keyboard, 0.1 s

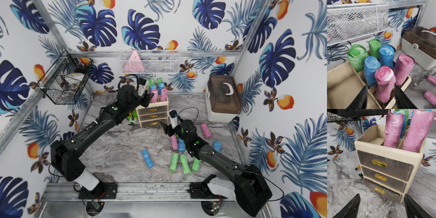R 14 654 441, -61 22 77, 79 1 62, 67. L -83 551 552, 51 32 80, 84 -1 -54, 42. Camera 886, 0 78 62, 100 0 0

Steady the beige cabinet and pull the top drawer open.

R> a13 f5 w2 k1 e3 l1 L> a12 f1 w4 k2 q4 j1
